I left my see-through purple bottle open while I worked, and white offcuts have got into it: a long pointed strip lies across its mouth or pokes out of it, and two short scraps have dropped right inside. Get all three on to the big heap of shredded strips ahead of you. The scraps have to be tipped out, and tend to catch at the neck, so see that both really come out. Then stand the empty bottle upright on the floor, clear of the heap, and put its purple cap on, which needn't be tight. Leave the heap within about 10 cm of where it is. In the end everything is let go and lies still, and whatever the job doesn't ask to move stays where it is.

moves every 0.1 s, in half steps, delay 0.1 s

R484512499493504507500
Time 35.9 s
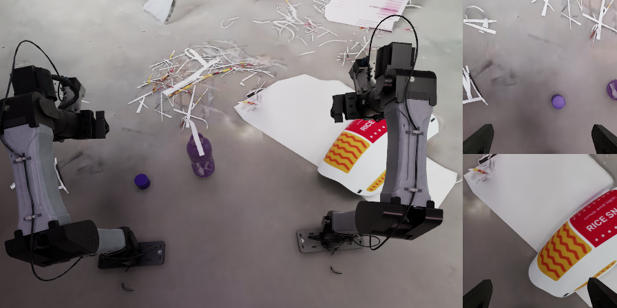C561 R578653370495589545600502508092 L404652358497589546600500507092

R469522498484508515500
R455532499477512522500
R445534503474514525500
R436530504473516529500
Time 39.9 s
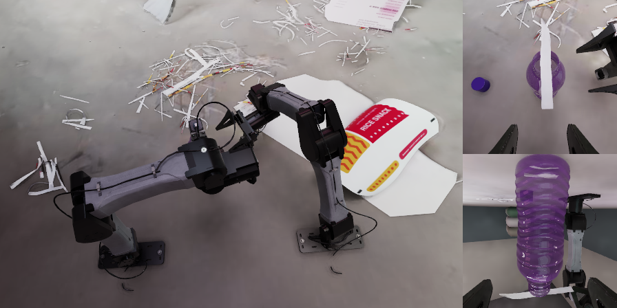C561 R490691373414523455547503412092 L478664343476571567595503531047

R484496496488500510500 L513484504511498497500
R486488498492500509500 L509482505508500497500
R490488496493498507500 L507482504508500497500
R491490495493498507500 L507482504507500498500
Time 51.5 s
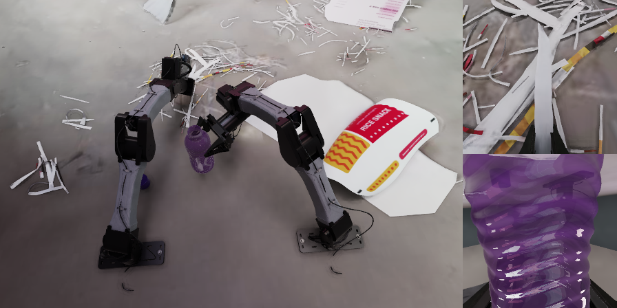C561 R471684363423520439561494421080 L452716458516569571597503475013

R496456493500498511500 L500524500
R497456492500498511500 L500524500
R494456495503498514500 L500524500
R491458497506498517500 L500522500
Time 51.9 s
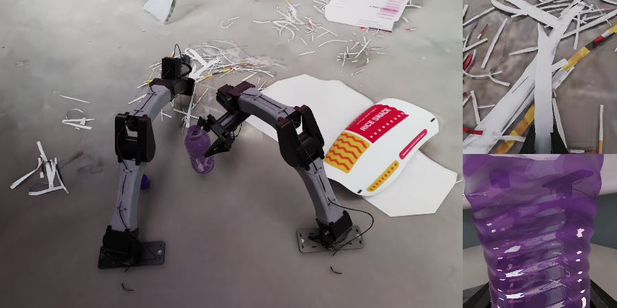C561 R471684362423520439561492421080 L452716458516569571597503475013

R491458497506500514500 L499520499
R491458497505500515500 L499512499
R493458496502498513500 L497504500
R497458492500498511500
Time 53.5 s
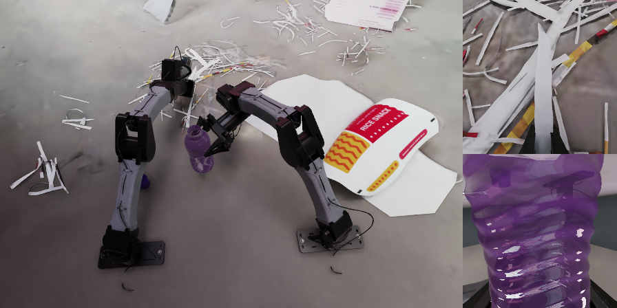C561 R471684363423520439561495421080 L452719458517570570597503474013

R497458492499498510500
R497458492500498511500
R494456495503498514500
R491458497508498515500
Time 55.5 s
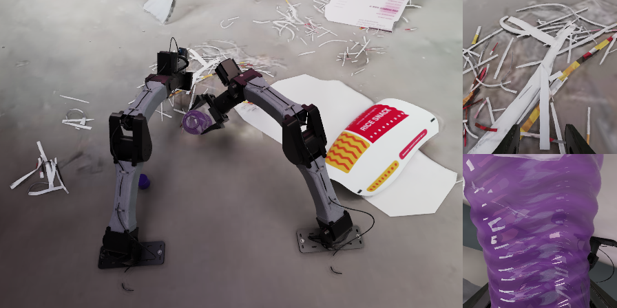C561 R467687390417549472551545427078 L451703457518565574597503474043

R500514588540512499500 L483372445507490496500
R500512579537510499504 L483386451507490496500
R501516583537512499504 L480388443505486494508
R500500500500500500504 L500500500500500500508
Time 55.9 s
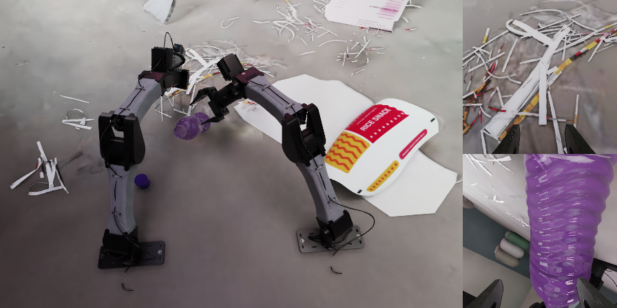C561 R467690400417554485548555432069 L450695449517566573597502476047

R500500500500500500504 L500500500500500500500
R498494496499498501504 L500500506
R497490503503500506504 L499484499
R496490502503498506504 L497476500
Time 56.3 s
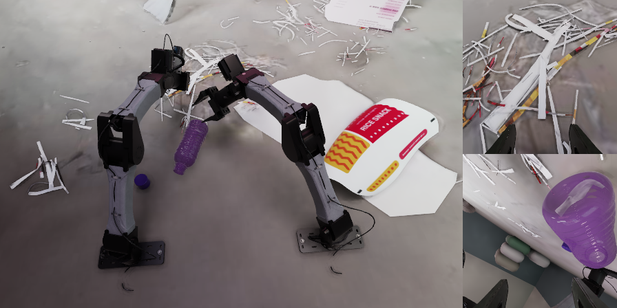C561 R468691400418555486548554431061 L450698449517567572597501476051

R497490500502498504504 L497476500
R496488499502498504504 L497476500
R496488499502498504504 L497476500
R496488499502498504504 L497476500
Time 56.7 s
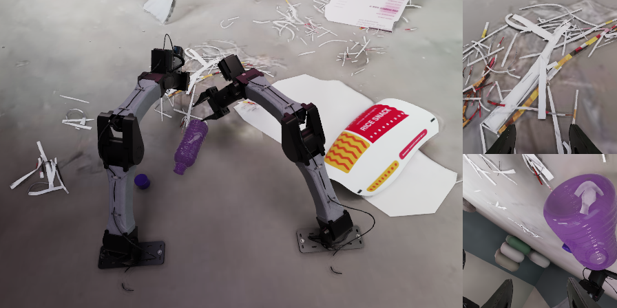C561 R468691400417555486548554431052 L450698449517567572597501476051

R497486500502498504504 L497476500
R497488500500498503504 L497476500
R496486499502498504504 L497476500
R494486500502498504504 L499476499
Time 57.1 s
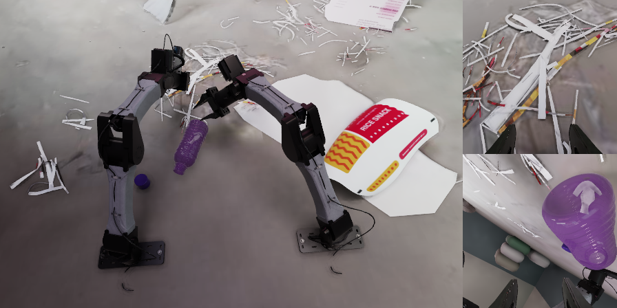C561 R468691400418555485548554431042 L450698449517567572597501476051

R496486502503498506504 L497476500
R496484502503498506504 L500478500
R494486500503498506504 L500476500
R494486500503498506504 L500476500
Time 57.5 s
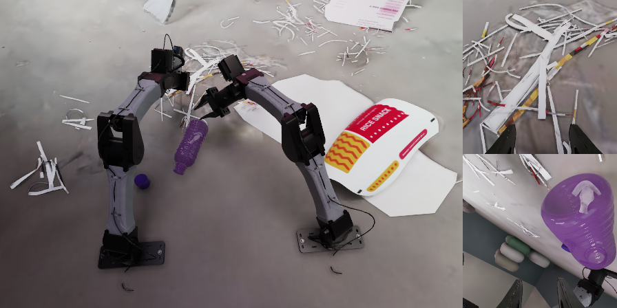C561 R468691400418555485548554431034 L450698449517567572597501476051

R494486500503498506504 L499476501
R496486502502498504504 L499476501
R496486502502498504504 L499476501
R494486500503498506504 L499476501
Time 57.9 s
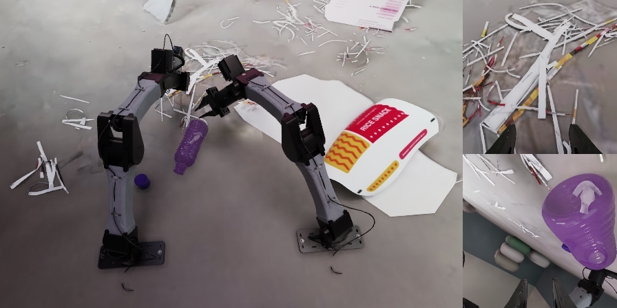C561 R468691400418555485548554431025 L450698449517568572597501476051

R494486500503498506504 L499476501
R494486500502498504504 L499476501
R497486500502498504504 L499476501
R496486502502498504504 L499476501
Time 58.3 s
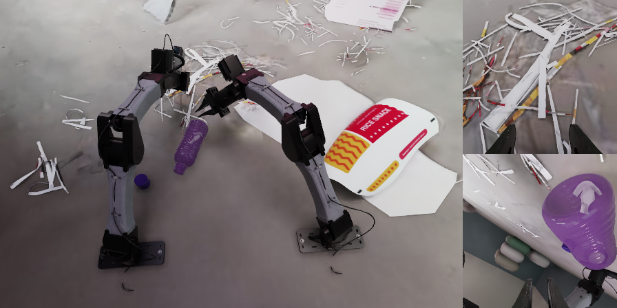C561 R468691400418555485548554431015 L450698449517568572597501476051

R494486500502498504504 L499476501
R494486500503498506504 L499476501
R496484502503498506504 L499476501
R496486502503498506504 L499476501
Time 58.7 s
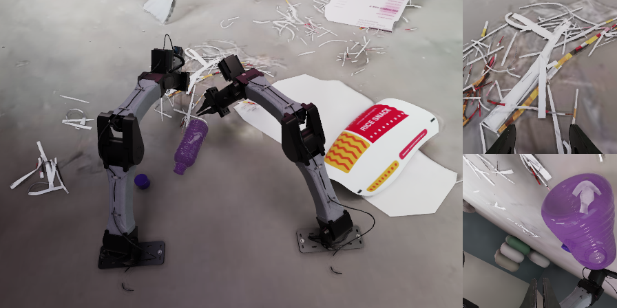C561 R468691400418555485548554431006 L450698449517568571597501476051

R494486500502498504504 L499476501
R494486500502498504504 L499476501
R494486500503498506504 L499476501
R496486502 L499476501
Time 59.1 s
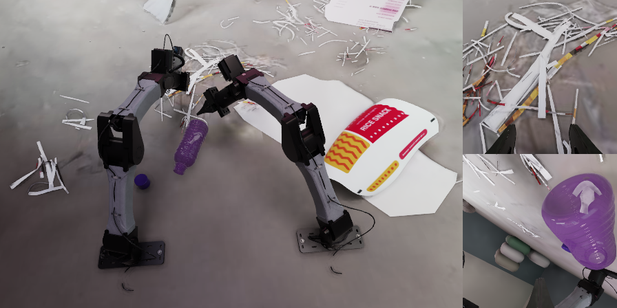C561 R468691400418555485548554431000 L450698449517568571597501476051

R493488490508498497540 L484472477499496499500
R488490478515496490540 L470468450491490497500
R492490482517498488540 L470470453493490499500
R486486474521494487540 L467472447493488496506
R486476468525494485540 L464488436487486496506
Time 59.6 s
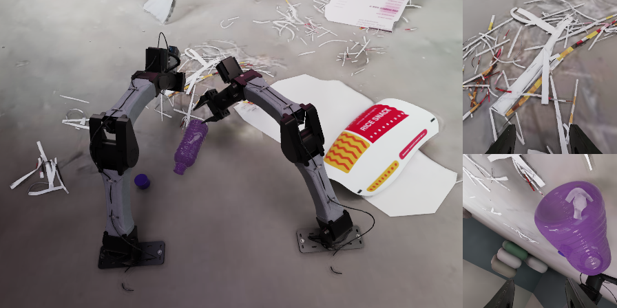C561 R468695399421560487551552431060 L447694443516570570597501478052

R488468472526494486522 L465502435484486496500
R489462471529492486507 L464498433486486498500
R489458471531492485500 L462496426486484498500
R491458472532492486500 L463496422486484498500
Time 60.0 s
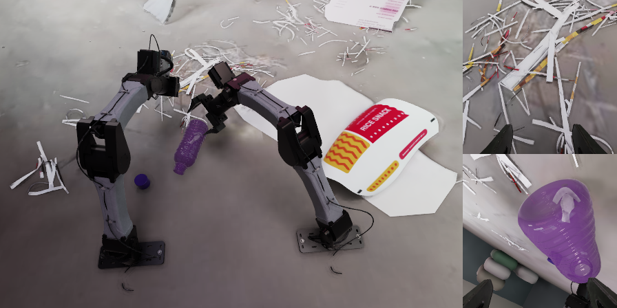C561 R466697394429569488559550436091 L441692432513575565598498482056

R489458471533492485500 L463496422487482496506
R492458471532494483500 L463500419487482496506
R493462472532494483500 L463506416484482496500
R493464472532494483500 L465508415486482498500
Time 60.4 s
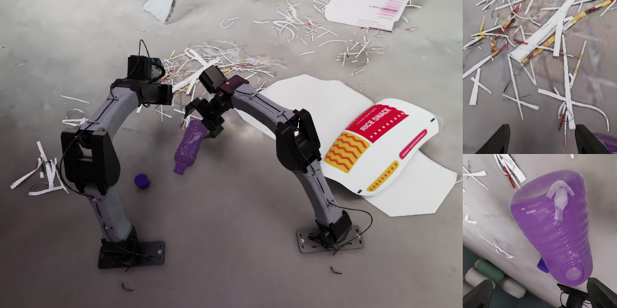C561 R465697389437578493566549444091 L436690419510579560599496489062

R496466472531492482500 L467510415486482498500
R498466473531492482500 L469512411487482499500
R498460485527494489500 L477512437490484499500
R497456486527494492500 L477516437490484499506
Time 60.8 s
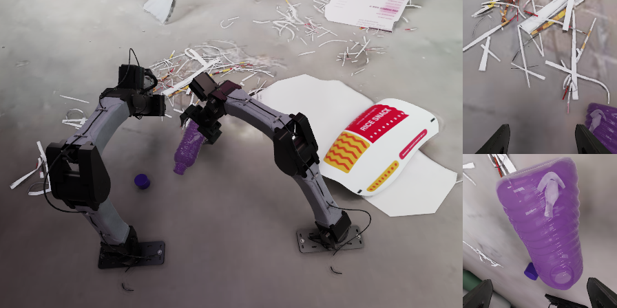C561 R464699384447585498574545450091 L431689405507583555600494496062

R498456482528494491500 L478522430489484500506
R496456475528494488500 L474526413486482500500
R496458477525494491500 L481516436492484500500
R498460482525494491500 L481518436492484500500
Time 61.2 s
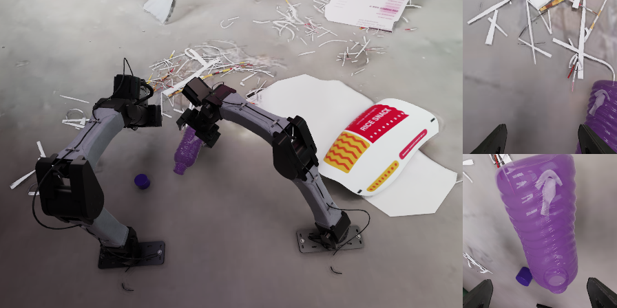C561 R463699380454589504579543456091 L429690394504585552600494502068

R501462484525494488500 L481526427489484500500
R501462479526494486500 L479532412487482502500
R495458485522494494500 L482524437490484502500
R495454485524494495500 L485526437492484503500
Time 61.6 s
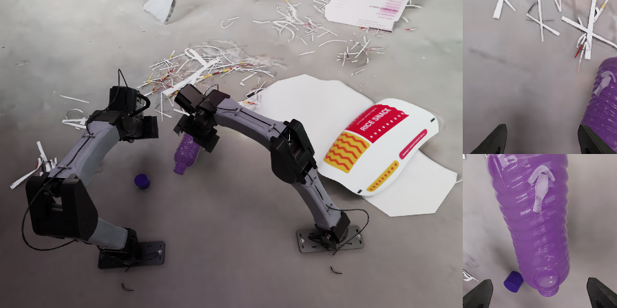C561 R463700377462592509584538461091 L427692382501587549600494507068

R500454486525494493500 L486532430490484502500
R501456482525494491500 L486538413489484503500
R499458477527494489500 L487536411492484503500
R499460480525494491500 L489538413492484503500
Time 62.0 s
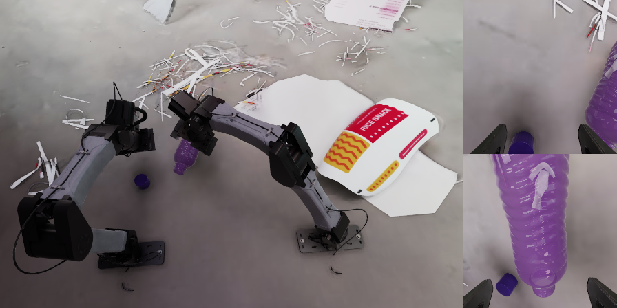C561 R462700374468594515587535466091 L424694371498589546599495514068

R501460484524494492500 L493540420489484503500
R504458493518496495500 L496542425490486505500
R504458498514498500500 L495542432492486503500
R501456501513498504500 L494540437492488503500
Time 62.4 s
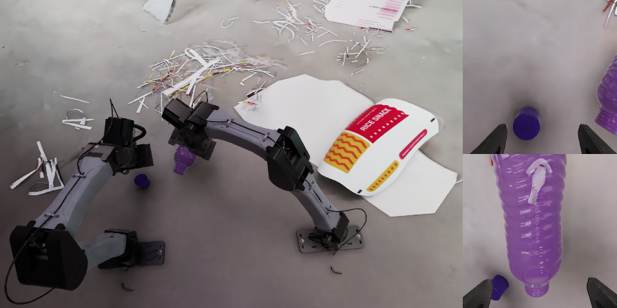C561 R463701371475595520590531470091 L423698357494590544598496521068

R499454501512498505500 L496534452492490503500
R497454500510496507500 L496530461493492504500
R496454499510496507500 L496530466493492504500
R496454499510496507500 L496530466493494504500
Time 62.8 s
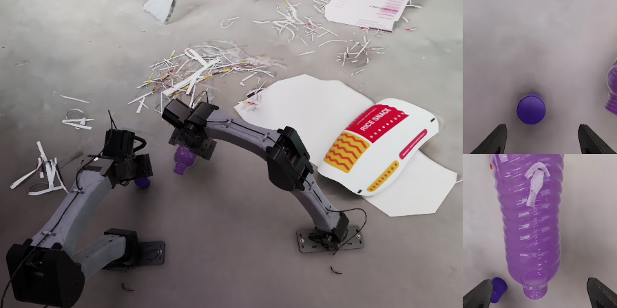C561 R463701371475595521590530470091 L422700351493590543597497524068

R496454499510496507500 L496528472492494503500
R496454499510496507500 L496528472492494503500
R496454499510496507500 L496526475493494504500
R496454499510498507500 L498526473493496504500
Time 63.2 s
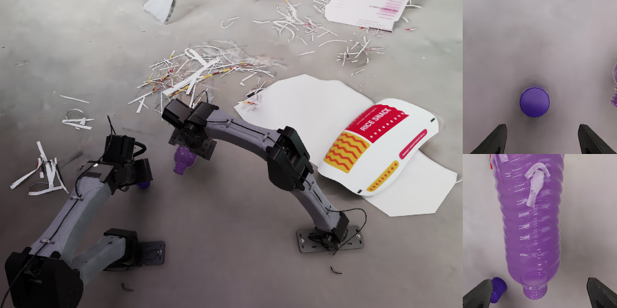C561 R463701371475595521590530470091 L422701348492590543597497526068

R496454499510498507500 L498526476493496504500
R496460499507498507500 L498524482492496503500
R496468499506498505500 L498522485492496503500
R496472499506498505500 L498520487493498504500
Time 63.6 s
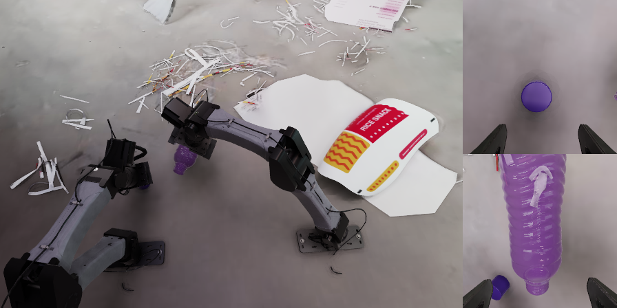C561 R463699371474594522590532471091 L422702346491590542596497527068

R496472499506498505500 L498520490493498504500
R497472497506498505500 L498520490493498504500
R496472499506498505500 L498520490493498504500
R496472499506498505500 L498520490492498503500
